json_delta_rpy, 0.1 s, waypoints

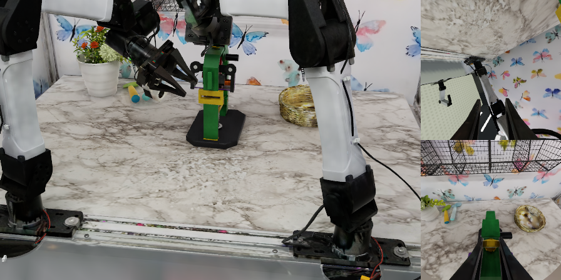R 420 -7 265, 87 -6 -48, -8 -100 -1, 25. L 236 32 211, -24 -84 -49, 82 -44 36, 35. Camera -722 -154 617, 87 12 -48, 14 -99 0

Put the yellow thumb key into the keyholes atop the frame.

{"right": {"position": {"x": 0.3, "y": 0.2, "z": -6.5}, "rotation": {"roll": -0.7, "pitch": 0.5, "yaw": -0.5}, "grip": 0.15}, "left": {"position": {"x": -0.3, "y": 0.1, "z": 0.1}, "rotation": {"roll": 0.0, "pitch": -0.2, "yaw": -0.3}, "grip": 0.39}}
